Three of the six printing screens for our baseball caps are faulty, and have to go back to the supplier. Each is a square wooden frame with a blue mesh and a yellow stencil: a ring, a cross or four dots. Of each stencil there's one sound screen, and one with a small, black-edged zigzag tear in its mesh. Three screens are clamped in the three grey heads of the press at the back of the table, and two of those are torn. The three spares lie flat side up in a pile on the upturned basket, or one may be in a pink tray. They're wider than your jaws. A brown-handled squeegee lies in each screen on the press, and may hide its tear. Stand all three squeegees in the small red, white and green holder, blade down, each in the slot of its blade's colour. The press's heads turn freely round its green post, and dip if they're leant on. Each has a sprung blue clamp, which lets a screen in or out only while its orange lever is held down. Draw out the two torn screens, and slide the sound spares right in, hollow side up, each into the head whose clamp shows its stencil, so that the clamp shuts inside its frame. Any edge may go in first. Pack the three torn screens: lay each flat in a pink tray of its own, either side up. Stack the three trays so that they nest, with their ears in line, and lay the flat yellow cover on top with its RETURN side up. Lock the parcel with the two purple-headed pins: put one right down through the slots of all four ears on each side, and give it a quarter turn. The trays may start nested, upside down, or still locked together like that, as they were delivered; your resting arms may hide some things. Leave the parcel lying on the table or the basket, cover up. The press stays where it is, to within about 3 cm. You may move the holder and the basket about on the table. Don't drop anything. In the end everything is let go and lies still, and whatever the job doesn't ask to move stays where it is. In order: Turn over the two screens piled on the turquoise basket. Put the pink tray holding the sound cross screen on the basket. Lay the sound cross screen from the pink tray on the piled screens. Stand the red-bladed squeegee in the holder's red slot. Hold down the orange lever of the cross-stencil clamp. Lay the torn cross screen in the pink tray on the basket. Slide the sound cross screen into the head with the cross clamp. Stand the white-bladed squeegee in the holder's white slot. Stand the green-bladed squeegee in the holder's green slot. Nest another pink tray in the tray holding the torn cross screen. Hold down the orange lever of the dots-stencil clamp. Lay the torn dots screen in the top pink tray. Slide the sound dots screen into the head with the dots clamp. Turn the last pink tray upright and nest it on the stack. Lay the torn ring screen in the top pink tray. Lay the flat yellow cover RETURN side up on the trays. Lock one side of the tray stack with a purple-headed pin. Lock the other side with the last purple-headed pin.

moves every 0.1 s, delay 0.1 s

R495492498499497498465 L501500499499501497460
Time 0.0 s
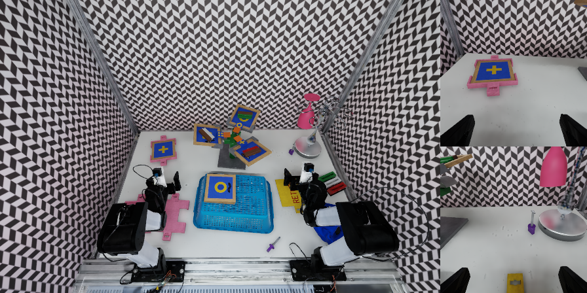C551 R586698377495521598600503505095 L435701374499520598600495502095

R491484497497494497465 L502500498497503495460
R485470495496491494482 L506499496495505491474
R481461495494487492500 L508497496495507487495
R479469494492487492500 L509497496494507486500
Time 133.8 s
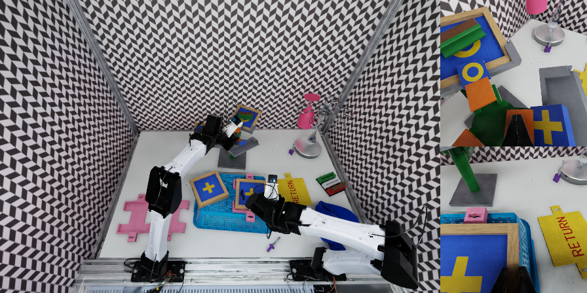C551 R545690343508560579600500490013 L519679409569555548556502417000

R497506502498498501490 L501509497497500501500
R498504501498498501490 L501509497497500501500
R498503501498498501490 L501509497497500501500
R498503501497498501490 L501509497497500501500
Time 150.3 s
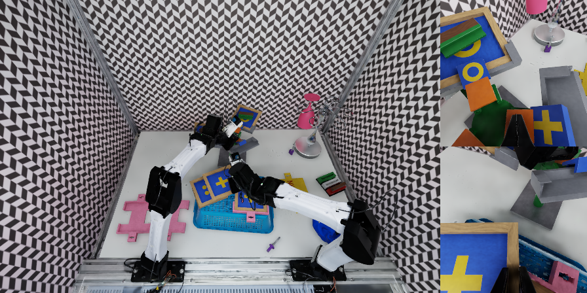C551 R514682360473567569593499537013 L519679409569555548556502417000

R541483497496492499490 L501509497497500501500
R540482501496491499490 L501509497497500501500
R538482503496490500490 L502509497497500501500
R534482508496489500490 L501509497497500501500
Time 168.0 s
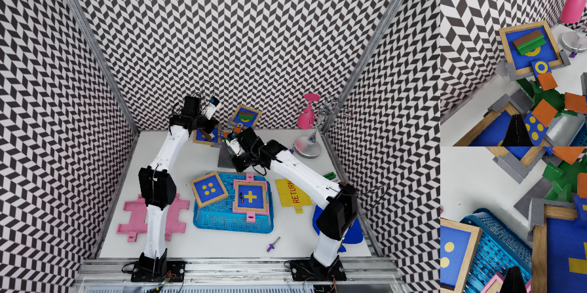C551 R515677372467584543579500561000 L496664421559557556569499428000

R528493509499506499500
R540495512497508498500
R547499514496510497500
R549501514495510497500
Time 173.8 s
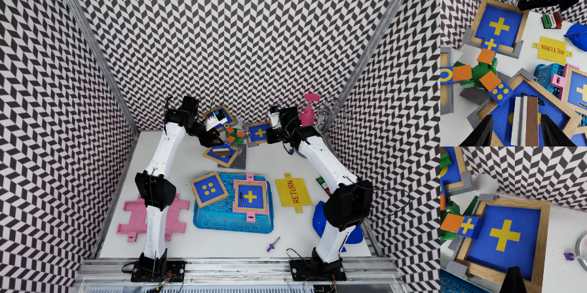C551 R554667405480571568596500527000 L499662391573567514529489405053

L499516485493507499500
L500510487494506498500
L500508488494505498500
L500506489494504498500
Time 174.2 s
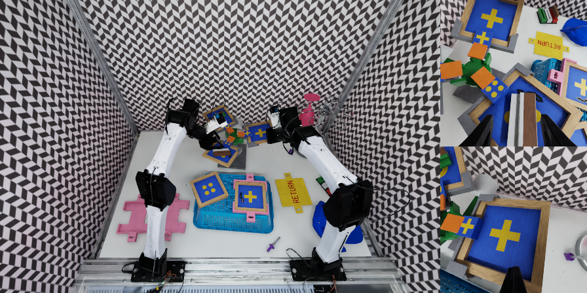C551 R554667405480571568596500527000 L499665390573568511525488404053

L500506490494503498500
L501506490494503498500
L501506490494503498500
L500505492495502498500
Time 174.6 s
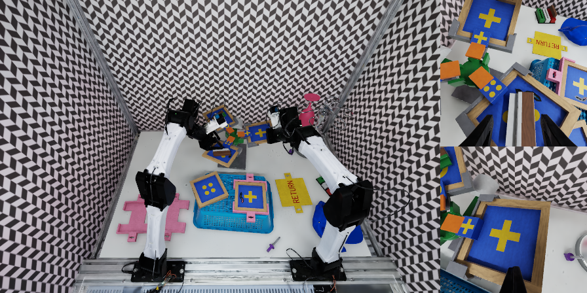C551 R554667405480570568596500527000 L499665389573567509524487404053

L500505494496501499500
L500503497
hold
L501498500
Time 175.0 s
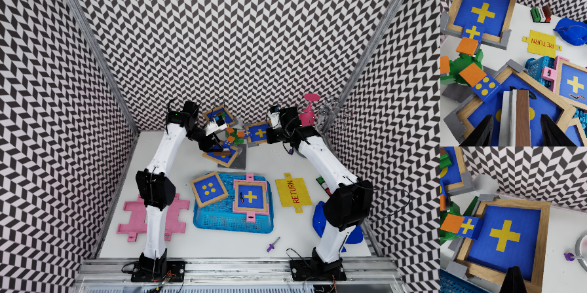C551 R554667405480570568596500527000 L499667387574567505523482404053

L501498500
hold
hold
hold
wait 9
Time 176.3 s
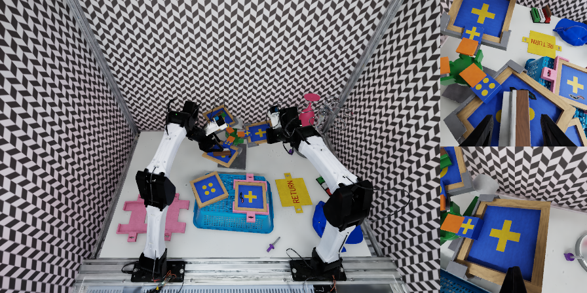C551 R554667405480570568596500527000 L499666387574567506523483404053

L498507499500502500500
L497513499500503499500
L498515499500503499500
L498514500500503498500
L498509501502503498500
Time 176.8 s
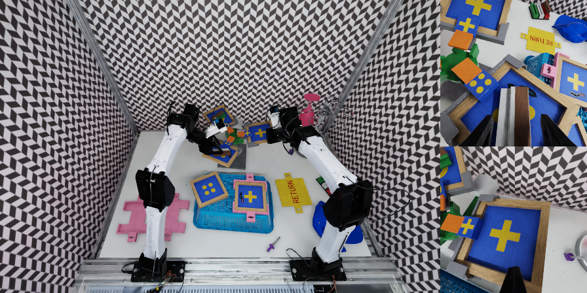C551 R554667405480570568596500527000 L499671386574568503521481404053

L498506501502503498500
L498506500502502498500
L498506500502502497500
L497508499502501498500
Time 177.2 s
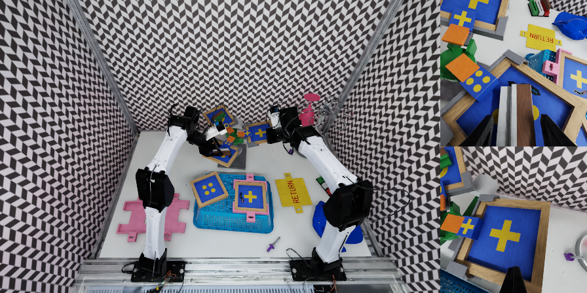C551 R554667405480570568596500527000 L499674385574567502520481404053

L498506501502501498500
L498502502502501498500
L498501502
L498502501
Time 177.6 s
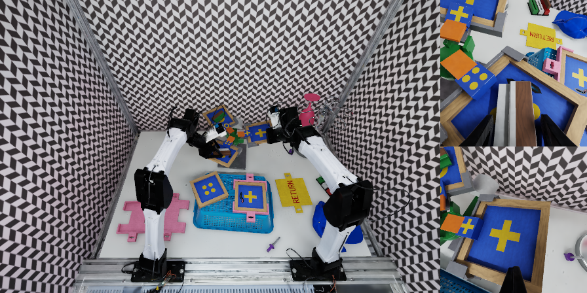C551 R554667405480570568596500527000 L499675386574567503520482404053

L498502501
L498501501
L498500501
hold
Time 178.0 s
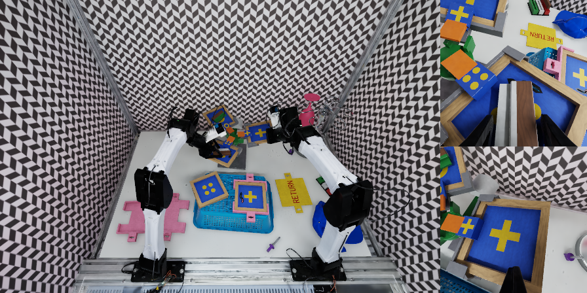C551 R554667405480570568596500527000 L498675386575566503519483403054

hold
L500501500500501499460
L500502499499500500460
L500502500499500500462
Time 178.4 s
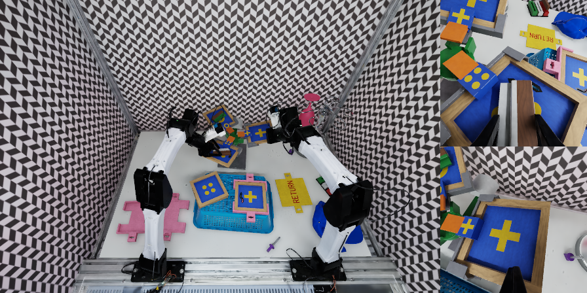C551 R554667405480570568596500527000 L498675386575566503518483403039

L500502500499500500462
L500502500499500500462
L500502500
L500502500
L500502500
L500502500
L500502500
L500502500
L500502500
hold
L500502500
hold
hold
L500502500
L500502500
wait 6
R502491496501498498540 L500498501
R503482493502497497540 L501494502
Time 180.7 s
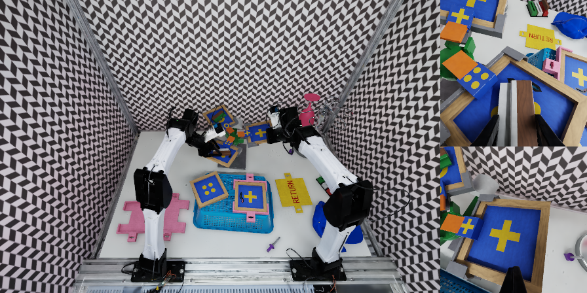C551 R554667406480570568596500528014 L498675386576565502518482403039

R505469487503494494525 L502489502
R508459482504493492500 L503485502
R509455478504492491500 L504481501
R512452473505491491500 L507478497
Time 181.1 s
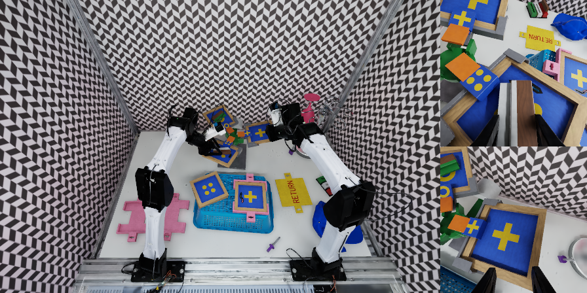C551 R555659404480569570594494533039 L499673387576565502518482403039

R514451470505491490500 L510477493500501500490
R516452468505491490500 L511476490
R512465474503493492500 L510482491
R512468473503493492500 L517483483497502500490
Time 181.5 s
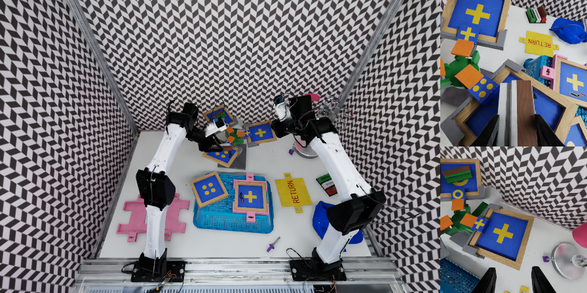C551 R558644399480565573590483539039 L500667386576565503517484403039

R512468472502492491500 L524483476496503499490
R514462469503491490500 L531478471497504498490
R512468473503493493500 L524480477498503498490
R512471470503492492500 L524476475499503497490
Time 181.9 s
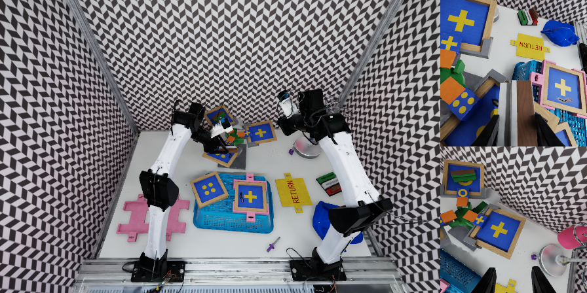C551 R561634394481563575586474544039 L508666380576565496513478403039

R512473467502491491500 L525471472500503496490
R514466465504489490500 L529467467501503495490
R511471470504491493500 L524468471502502496490
R511474467503491492500 L526467471503503495490
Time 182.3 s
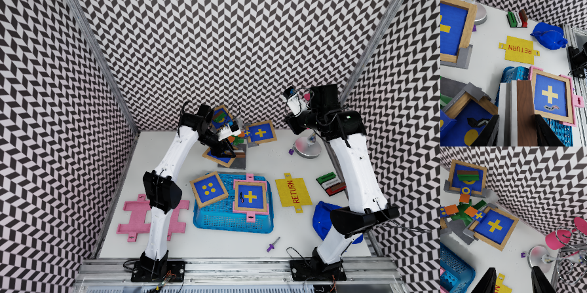C551 R565625388480561577580465548039 L515663372576564490509474404039

R511476464503490491500 L527468473503502494490
R513471461505489489500 L530470469502503494490
R510479468503491492500 L523473475503502495490
R509480465504490492500 L526470474504503494490
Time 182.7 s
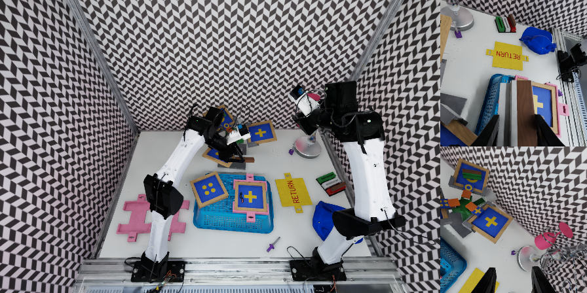C551 R568616381480558579573455552039 L524660365577562485505471404039

R509483463504490491500 L526471472503502494490
R511482459505489489500 L531471468503503493490
R507485466504491492500 L524473474503502494490
R506487466505490492500 L525472474504502493490
